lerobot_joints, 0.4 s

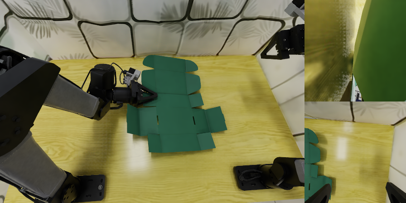R joints -4 83 85 -68 -3 -10, 329 -320 226, 39 5 -92, 11 -99 0, 91. L joints -21 111 34 48 62 -65, 283 46 65, 6 -97 -25, 4 -25 97, 13. Camera 50 75 521, 42 -5 -91, -6 -100 3
{"right_j1.pos": -4.4, "right_j2.pos": 83.5, "right_j3.pos": 85.1, "right_j4.pos": -68.5, "right_j5.pos": -3.5, "right_j6.pos": -10.0, "right_grip.pos": 99, "left_j1.pos": -21.1, "left_j2.pos": 111.1, "left_j3.pos": 33.8, "left_j4.pos": 48.1, "left_j5.pos": 61.6, "left_j6.pos": -65.1, "left_grip.pos": 14}

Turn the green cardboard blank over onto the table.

{"right_j1.pos": -4.4, "right_j2.pos": 83.5, "right_j3.pos": 85.1, "right_j4.pos": -68.5, "right_j5.pos": -3.5, "right_j6.pos": -10.0, "right_grip.pos": 100, "left_j1.pos": -22.1, "left_j2.pos": 114.8, "left_j3.pos": 33.1, "left_j4.pos": 52.3, "left_j5.pos": 61.3, "left_j6.pos": -64.4, "left_grip.pos": 62}
